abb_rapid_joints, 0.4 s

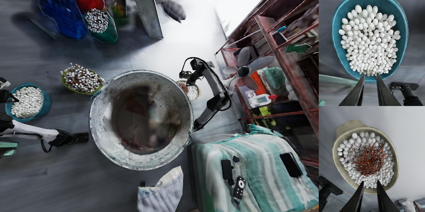R joints 11 114 108 -85 1 -50, 366 -428 154, 0 -1 -100, 87 -49 0, 24. L joints 45 112 104 -82 0 40, 260 758 144, 0 1 -100, 9 -100 -1, 23. Camera 0 0 850, 24 -21 -95, -10 -98 19
T_ROB_R: MoveAbsJ [10.8,113.8,108.2,-85.4,0.7,-49.9], vmax, fine, tool0;
T_ROB_R: g_MoveTo 23.9;
T_ROB_L: MoveAbsJ [45.1,112.2,103.5,-81.7,0.2,39.9], vmax, fine, tool0;
T_ROB_L: g_MoveTo 23.0;

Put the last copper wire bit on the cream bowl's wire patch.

T_ROB_R: MoveAbsJ [10.8,114.2,110.2,-86.2,0.4,-50.0], vmax, fine, tool0;
T_ROB_R: g_MoveTo 24.1;
T_ROB_L: g_MoveTo 22.6;
